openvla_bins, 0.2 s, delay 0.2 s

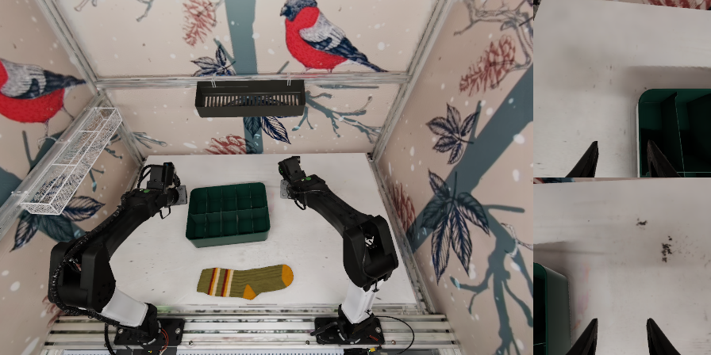R 102 44 926, 4 4 100, 100 3 -4, 45. L -329 65 918, -5 2 100, 99 -10 5, 44. Camera 888, -2 -64 -77

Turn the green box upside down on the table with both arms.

110 126 134 111 120 124 121 131 128 133 110 133 127 120
